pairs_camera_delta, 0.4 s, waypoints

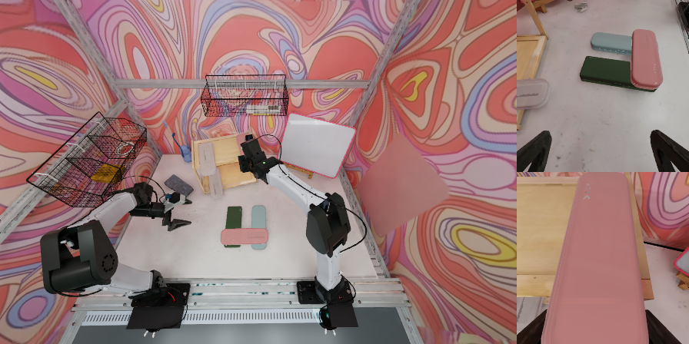R -39 -55 780, -22 -21 95, 96 -20 18, 67. L -293 168 711, 82 20 53, 22 75 -62, 92. Camera 795, 0 -63 -77

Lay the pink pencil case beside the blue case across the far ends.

R: position x=+26 y=+12 z=-101 rotation rx=+0.4 ry=-7.7 rz=-9.6 grip=-41 | L: position x=+0 y=+0 z=+0 grip=+1
